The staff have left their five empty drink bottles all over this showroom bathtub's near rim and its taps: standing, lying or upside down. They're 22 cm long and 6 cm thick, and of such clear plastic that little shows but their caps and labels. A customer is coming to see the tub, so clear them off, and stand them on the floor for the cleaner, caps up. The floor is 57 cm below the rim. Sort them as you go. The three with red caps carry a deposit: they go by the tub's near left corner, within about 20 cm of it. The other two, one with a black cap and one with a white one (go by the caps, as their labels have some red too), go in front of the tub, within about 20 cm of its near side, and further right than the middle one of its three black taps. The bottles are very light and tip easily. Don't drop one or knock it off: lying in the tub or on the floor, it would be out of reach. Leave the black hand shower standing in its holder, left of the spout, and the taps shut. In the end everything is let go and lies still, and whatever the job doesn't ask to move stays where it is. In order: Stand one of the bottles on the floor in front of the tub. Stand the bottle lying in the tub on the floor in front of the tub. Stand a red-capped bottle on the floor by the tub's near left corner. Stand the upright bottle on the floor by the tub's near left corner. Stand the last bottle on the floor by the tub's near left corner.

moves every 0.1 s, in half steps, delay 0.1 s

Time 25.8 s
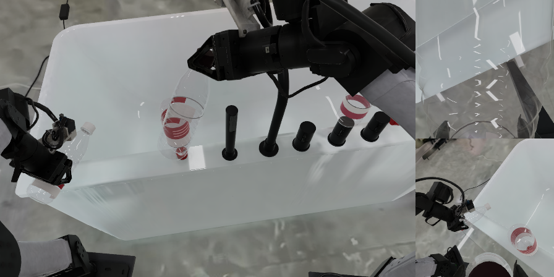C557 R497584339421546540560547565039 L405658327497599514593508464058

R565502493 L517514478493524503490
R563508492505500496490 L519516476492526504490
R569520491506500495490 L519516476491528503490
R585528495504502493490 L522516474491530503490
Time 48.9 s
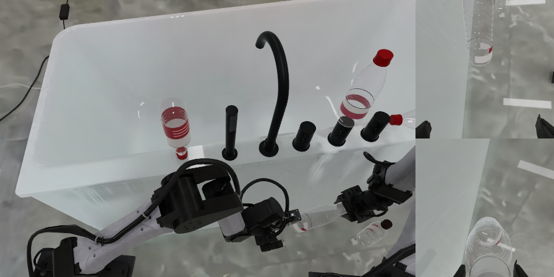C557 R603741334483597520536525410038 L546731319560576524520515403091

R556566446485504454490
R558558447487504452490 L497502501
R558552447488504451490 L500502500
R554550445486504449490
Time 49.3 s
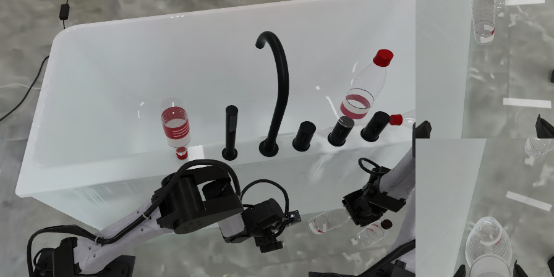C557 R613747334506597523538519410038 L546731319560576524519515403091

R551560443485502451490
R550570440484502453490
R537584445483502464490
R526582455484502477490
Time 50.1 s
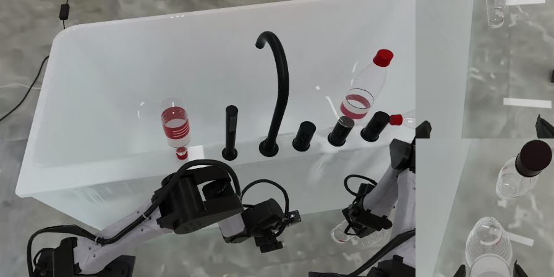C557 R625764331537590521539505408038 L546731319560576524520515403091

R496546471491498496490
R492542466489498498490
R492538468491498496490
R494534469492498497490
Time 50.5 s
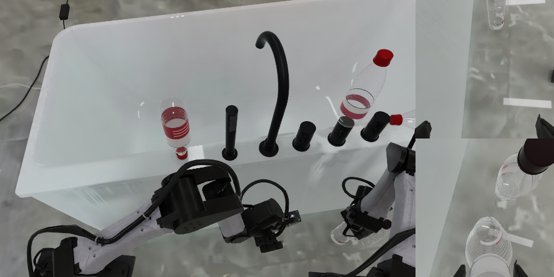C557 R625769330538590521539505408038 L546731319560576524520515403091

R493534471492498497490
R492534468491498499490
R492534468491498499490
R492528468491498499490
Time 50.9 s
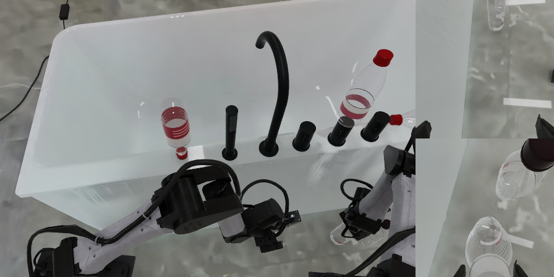C557 R625772331538590521539505408038 L546731319560576524520515403091

R492522468491498499490
R492518468491498499490
R492518468491498499490
R492518468491498499490
R492518468491498499490
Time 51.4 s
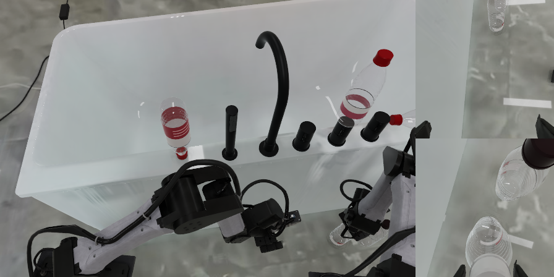C557 R625773330538590521539505408038 L546731319560576524520515403091

R495516472491500499490
R498508482
R501502491
R500502493
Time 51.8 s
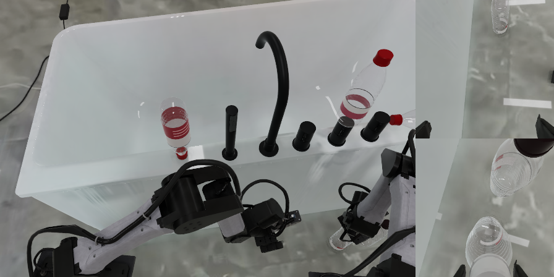C557 R624774327539590519540502408038 L546731319560576524520515403091

R499502494
R499502494
R498502496
R498502496
R498502496
R498502496
R498502496
R498502496
R498502496
R498502496
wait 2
R499502497500500500536 L494492498498496499493
R499502497500500500536 L488484497495490497493
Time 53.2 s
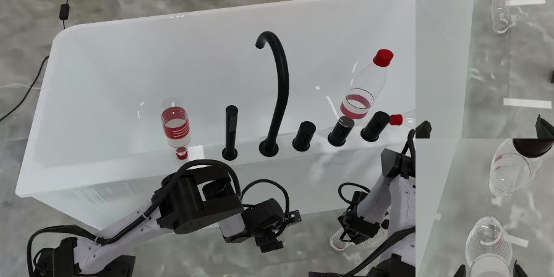C557 R624774327539590518540501408045 L546731319560576524520515403090

R500500500502500501520 L478466493493484493486
R504494512 L472450491491478489489
R504492515 L474422492488470482494
R505492513 L476404493486464478500
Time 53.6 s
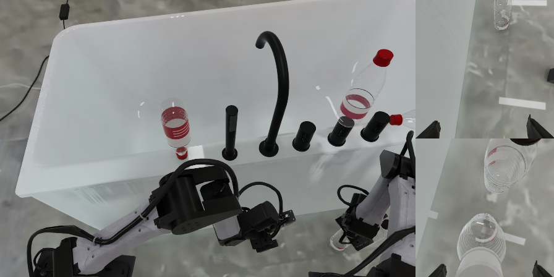C557 R624776325539591516540499408073 L541728317560576526529510405074

R501474513 L471400493484460477500
R497456512 L465404491482458476500
R494420513 L461410490482456476500
R494392520508500498500 L455412491481456475500
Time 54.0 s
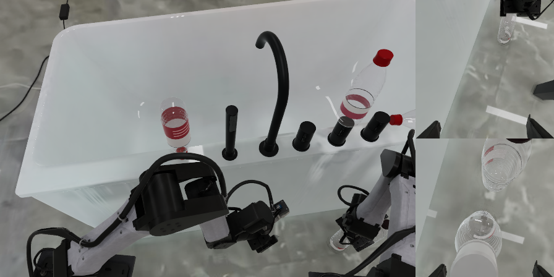C557 R623773323538591515540498408073 L537715314562572531545500411074

R506386531508506498500 L460422495484460477500
R517392536510510500500 L466432496486464478500
R524400528506514502500 L468440498488468482500
R519424518504512501500 L472454498490476486500
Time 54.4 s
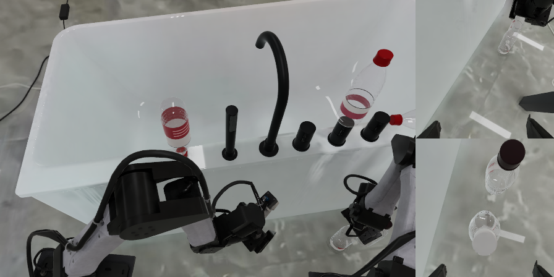C557 R623755326538591515538499408073 L532704312563568538561486422074

R522426515506512502500 L474454499493478486500
R526420508503514502500 L470454499493476486500
R532408507505516503500 L465448495491476484500
R529422517509514501500 L474452499493480486500
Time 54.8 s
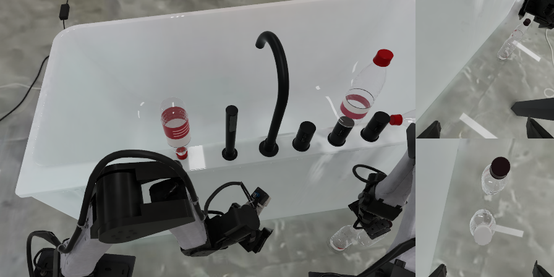C557 R625745326537592511534497406073 L529699311563566541567480429074

R528422519510512500500 L472452498493478486500
R522422510506512502500 L466456496493478486500
R526410508508512503500 L461454493491476484500
R526426515511510502500 L467462499493480488500
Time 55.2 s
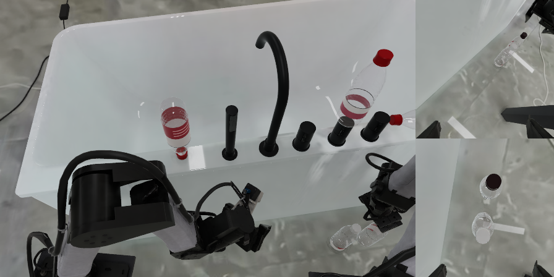C557 R629732327537593509528498404073 L526691310564562545572470438074

R526426515511510502500 L467462499492478487500
R519424508508510503500 L461462497492476487500
R526410515509510501500 L457458495491474484500
R525424520513508499500 L465466498495480487500
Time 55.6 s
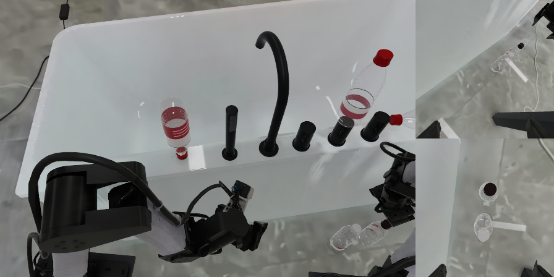C557 R632721328536593508524499403073 L522685309564560548576462447074

R526426522513510499500 L463468501493480488500
R525420520512510501500 L457468500492478487500
R534404528513512499500 L455460496491476484500
R537416537518510495500 L465470498495480487500
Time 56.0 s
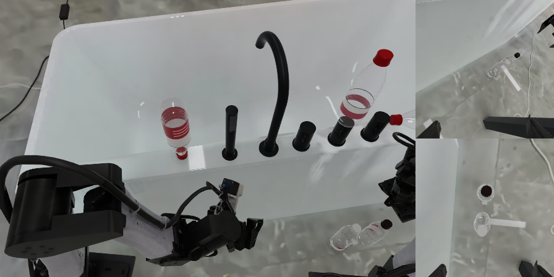C557 R633712327534594506521499402073 L519680308564557552577456454074

R536416539518510495519 L461472500495480487500
R529416529513510499519 L457474500493478486500
R534400532514510497509 L452464499492476483500
R535414538518508495500 L463472501495480487500
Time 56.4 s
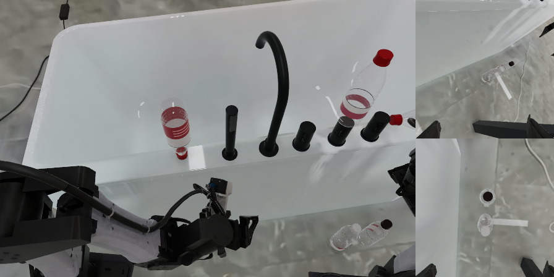C557 R637702329534594506517500402091 L516674307564554555576447463074

R534414540518508495500 L460474502495480487500
R528414534514510497500 L456476501493478488500
R531400540516512498500 L451470498492476483500
R531414540518510495500 L463476501496480485500
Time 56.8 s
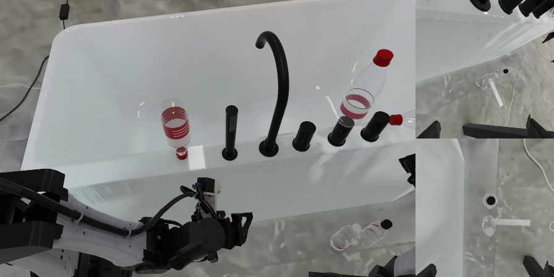C557 R640691332535594506514502401091 L512668306563551559575440472074

R533412544519510494500 L459480504495480487500
R526412540517510497500 L454482503493480488500
R531400547517510497500 L451472501492478483500
R528414544518508495500 L462478503496482485500
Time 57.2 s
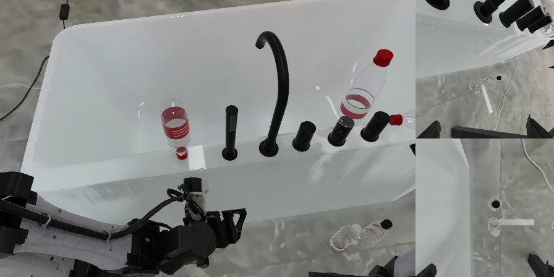C557 R643681337535593507511504401091 L508663305562548562571432481074

R528416551521508495500 L459482504496480485500
R522418553518510495500 L454484503495480487500
R526408566519510496500 L450476502495478482500
R522432553517510497500 L461482505496482485500
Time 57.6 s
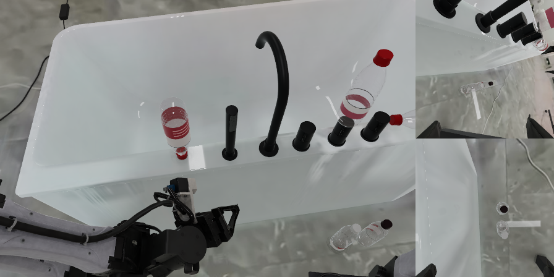C557 R647669343537592511507509401091 L505658304562544566565425488074

R517454560511508498500 L459486506496480485500
R512474568506508502500 L453486505496478485500
R514472582507508500500 L451480505495478482500
R517478579507508497500 L451476505495476479500
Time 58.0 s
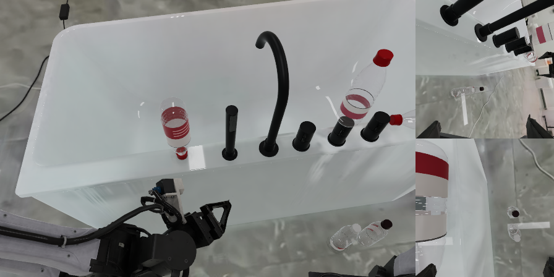C557 R650661352538591514503514401091 L501653304560540569558419496074

R518486570503508495500 L454480507496478481500
R515496556501508496500 L458486508497480483500
R512500547501508496500 L461492507497482486500
R511498537501506496500 L466500508498486492500
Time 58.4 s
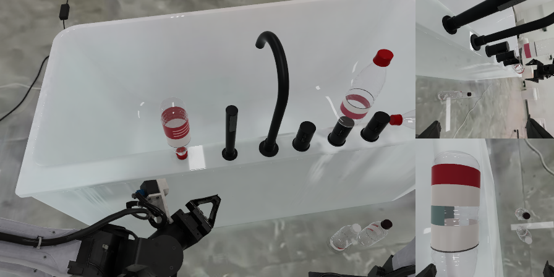C557 R652660363539591513501514401091 L496646303558535573547412504074

R509496533501506496500 L468502508499488494500
R508498527499504494500 L471504507501490496500
R508500527499504494500 L473504504501490496500
R506502526 L475506505499490497500
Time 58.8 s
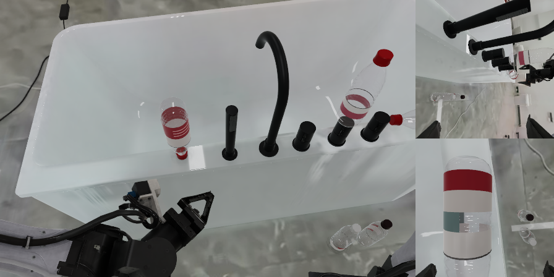C557 R653660367541591512499514401091 L494644303557532575542409507074

R508502524 L474506506499490497500
R506502523 L477502506501492496500
R503500517 L479502505501494498500
R501500513 L482510505
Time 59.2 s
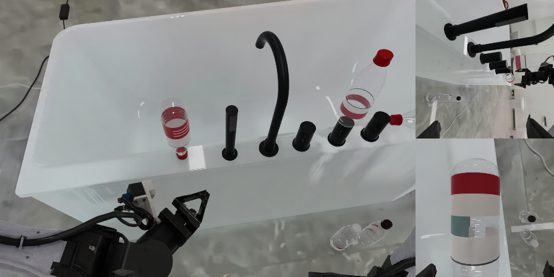C557 R654660370541590512499514401091 L492643304556532576539408509074

R500500510 L485512504
R502500508 L488512504
R502502508 L488512504
R500502507 L488512504
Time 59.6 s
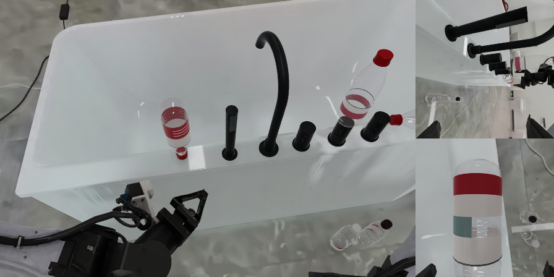C557 R655660370542590512499514401091 L492643304556532577538408510074

R498502506 L489512505
R499500504 L492510504
L496506502
L497502501
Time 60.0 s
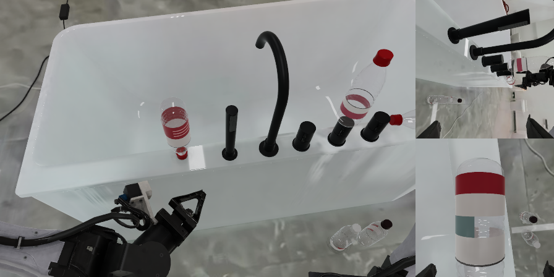C557 R654660371542590512499514401091 L490644304555532577540409510074

hold
hold
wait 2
R507512504
R510526510
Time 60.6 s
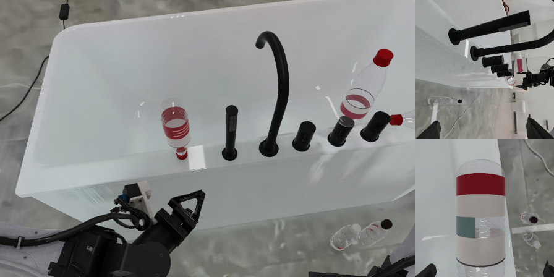C557 R654660371542590512498514401091 L490644304554532578540409509074

R515540513
R522546517
R525546517501498498500
R528544516
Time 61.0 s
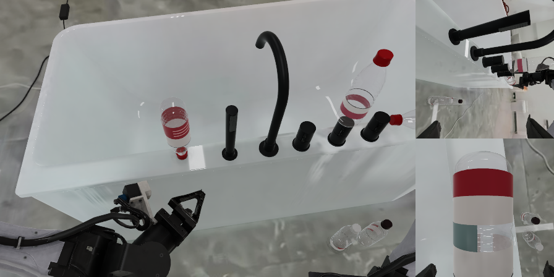C557 R656667373542590511498513401091 L490644304554532578540409509074

R525538512
R527534506
R526526501
R524518500
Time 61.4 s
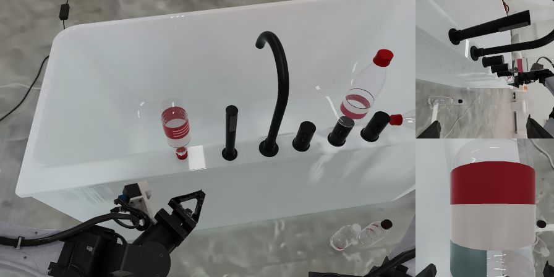C557 R658675376542590511498513401091 L490644304554532578540409509074

R520510499
R516508498
R516504498
R516502498
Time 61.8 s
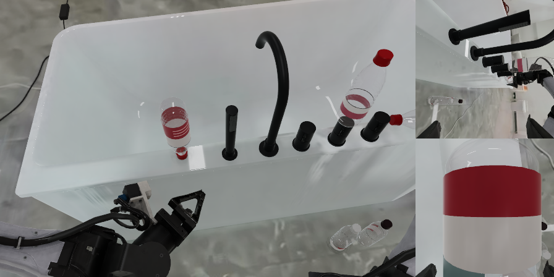C557 R659676376542590511498513401091 L490644304554532578540409509074

R514500500500496500493
R513500499500496500493
R512500496500498500486
R511502495500498500486
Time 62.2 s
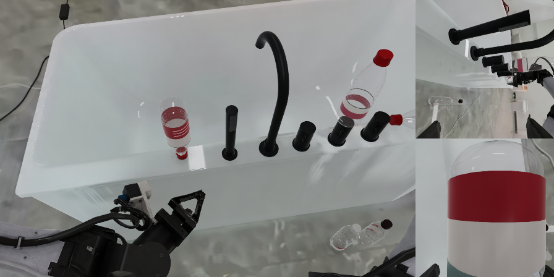C557 R660676376543590512499513401079 L490644304554532578540409509074

R508502496500498500486
R504502498500498500486
R498502499499498502486
R497504501501498503486
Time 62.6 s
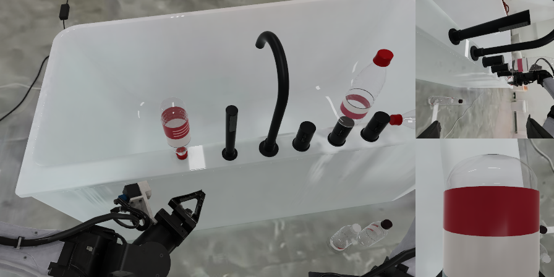C557 R661676376543590512500513401061 L490644304554532578540409509074

R497502501501500503486
R498502499501500503486
R498502499500500500486
R498502499500500500493
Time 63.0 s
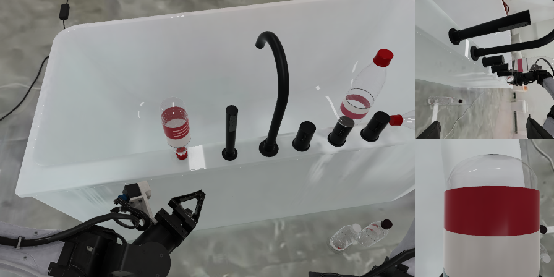C557 R661676376542590512500513401058 L490644304554532578540409509074

R498502499500500500493
R498494499500500500493
R498486499
R498462499
R498436499
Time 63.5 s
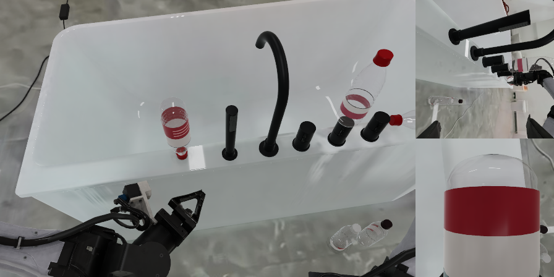C557 R661676376542590511500512401058 L490644304554532578540409509074

R503416507
R508408513508500496490
R507436512508502496490
R506470509
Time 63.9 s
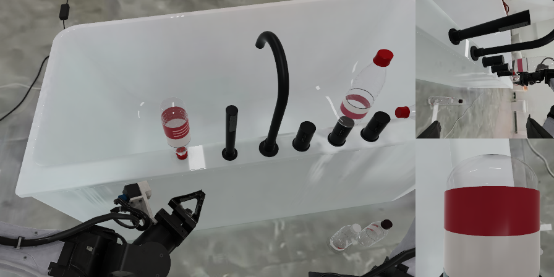C557 R661663376542590512500513401058 L490644304554532578540409509074

R503494502
R502496501
R502496501
R502494501
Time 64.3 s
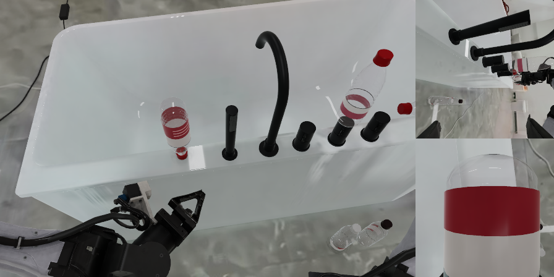C557 R661663376542590512500513401057 L490644304554532578540409509074

R503494502
R502494501
hold
hold
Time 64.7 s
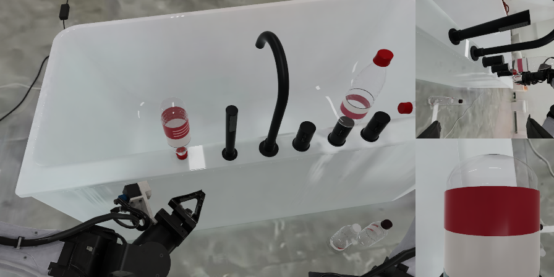C557 R661663376542590512500514401057 L490644304554532578540409509074

hold
R503490492502502504490
R505480486505502511490
R502456465511502520490
R497438452518500524490
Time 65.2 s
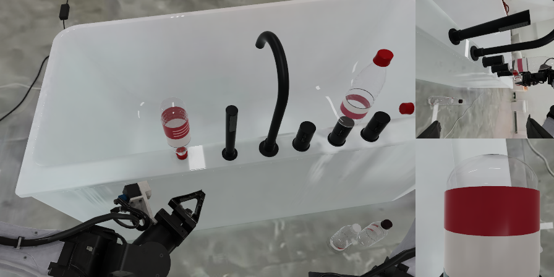C557 R662662373538592511498513401057 L490644304554532578540409509074

R472432438516494523490
R449418436512486518490
R437420443511480512490
R450442466510480507490
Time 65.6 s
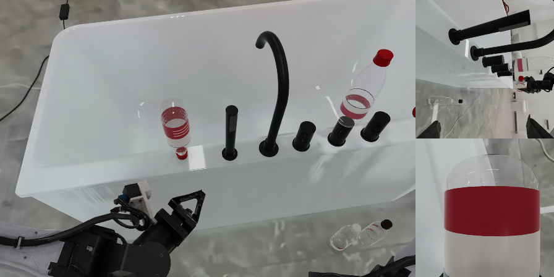C557 R658655361527595514495516401057 L490644304554532578540409509074

R443464466504480505490
R434478458501480506490
R423478446498480506490
R439468461503482502490
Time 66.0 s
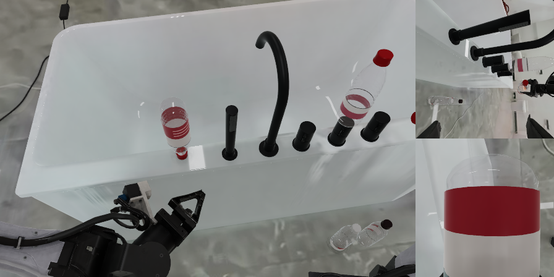C557 R651653355522596514500515401057 L490644304554532578540409509074

R434466469504482501490
R422476469503482502490
R408484462499480504490
R427482472502484504490
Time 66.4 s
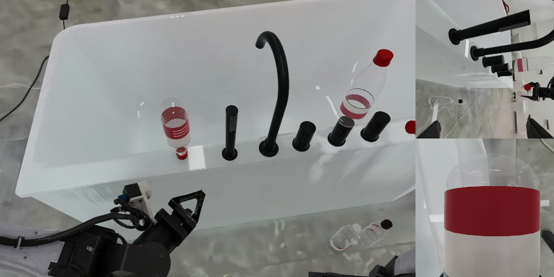C557 R640651347519597514505513401057 L490644304554532578540409509074

R429484473503486502490
R419490469503486502490
R407492463502486504490
R424488473503488502490
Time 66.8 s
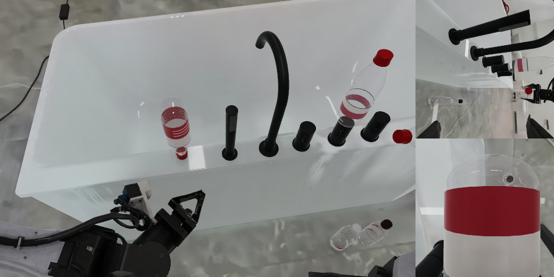C557 R631650342516598513510512401057 L490644304554532578540409509074

R426490474503492502490
R418496471502492504490
R405500465502492504490
R427496472505494503490
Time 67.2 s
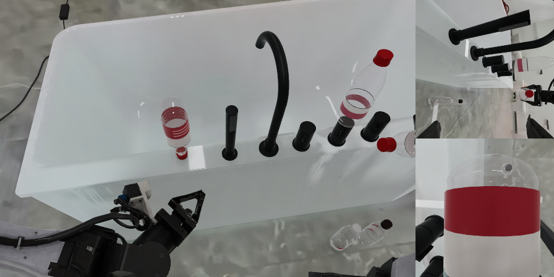C557 R620650338514598513515511402057 L490644304554532578540409509074

R426498474505496503490
R420504472502496504490
R405508469501494506490
R428504475502496504490
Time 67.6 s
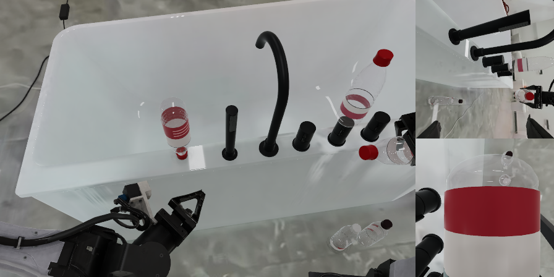C557 R608650334513598513518511402057 L490644304554532578540409509074

R429504473502498504490
R420510472501496506490
R407514470499494504490
R429510473
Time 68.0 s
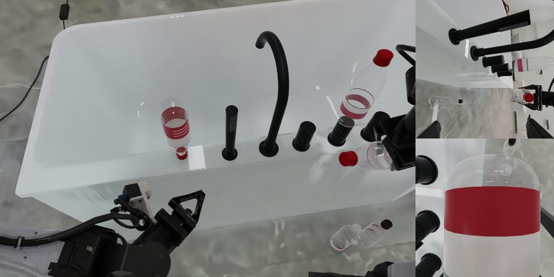C557 R596651332511598514522511403057 L490644304554532578540409509074

R430512474498498503490
R426514474498498503490
R413516472495494504490
R434514472
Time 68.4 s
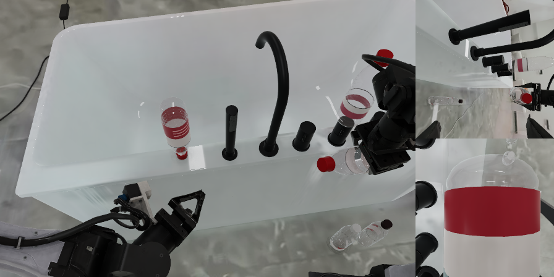C557 R582653330508599513526510404057 L490644304554532578540409509074

R435514475496498502490
R429516473496498502490
R414520473494496501490
R436520473493498500490
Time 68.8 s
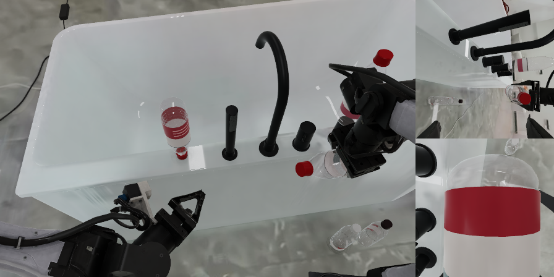C557 R570654329506599513530510405057 L490644304554532578540409509074

R439524476493500500490
R434526477493500500490
R419526477494498498490
R439520483
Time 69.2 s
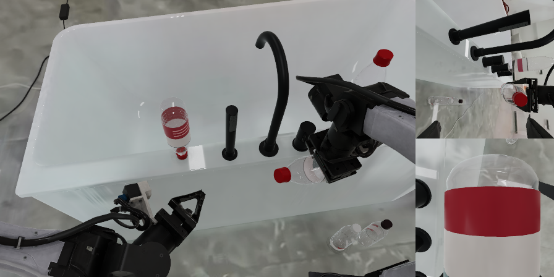C557 R560656327506599510532507406057 L490644304554532578540409509074

R439516490498500499490
R431512499502500501490
R414512502502498504490
R433508503
